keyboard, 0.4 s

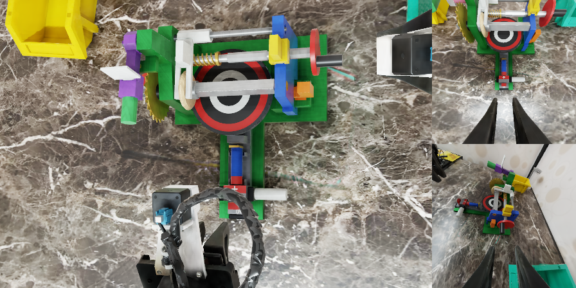R 15 521 129, -87 48 14, 2 -26 97, 33. L -189 552 -61, 2 82 57, 100 -1 -2, 25. Camera 692, -31 95 8, 95 32 0

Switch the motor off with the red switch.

esc
